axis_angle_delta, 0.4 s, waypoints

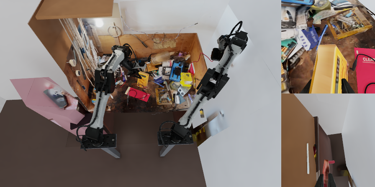R 453 -514 198, 56 7 -82, -11 -98 -16, 7. L 418 -46 88, -29 -71 -65, -93 36 2, 39. Camera -193 -33 889, 50 0 -87, -4 -100 -2

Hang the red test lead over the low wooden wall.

right position: -0.4 0.7 -2.2; rotation: 0.47 0.76 0.45 4.7; gripper: 0.0
left position: 0.0 0.0 0.0; rotation: 0.70 -0.69 -0.18 0.1; gripper: 3.2
